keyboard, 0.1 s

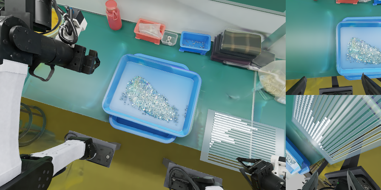R 361 608 -77, -29 87 40, 37 48 -79, 46. L -183 411 246, 19 90 39, 94 -6 -32, 91. Camera 700, 0 95 30, 100 0 0

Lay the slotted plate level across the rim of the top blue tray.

R> d5 f2 s14 i3 e7 x1
